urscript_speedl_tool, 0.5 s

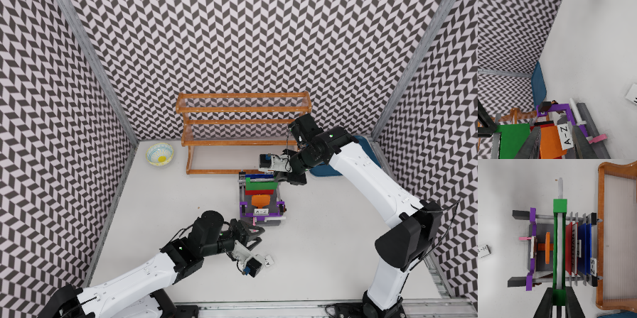R 106 641 449, -50 86 15, -2 -18 98, 14. L 42 705 289, 87 39 31, -24 87 -42, 33. Camera 875, -2 77 64, 100 2 0

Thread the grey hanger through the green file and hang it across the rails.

speedl(in_tool([-0.012, 0.006, 0.023, 0.06, 0.02, 0.02]), a=5) # right
rq_move(255) # right
speedl(in_tool([0.000, 0.000, 0.000, 0.00, 0.00, 0.00]), a=5) # left
rq_move(164) # left
